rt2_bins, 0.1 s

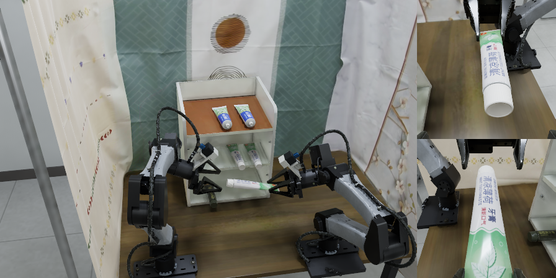R 105 -93 213, 13 96 -24, 99 -13 0, 38. L 133 80 239, -13 -91 -39, -99 13 1, 88. Camera -862 248 1061, 83 -12 -55, -15 -99 -1

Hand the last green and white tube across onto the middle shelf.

0 131 131 129 128 128 124 255 130 123 127 130 130 134 14
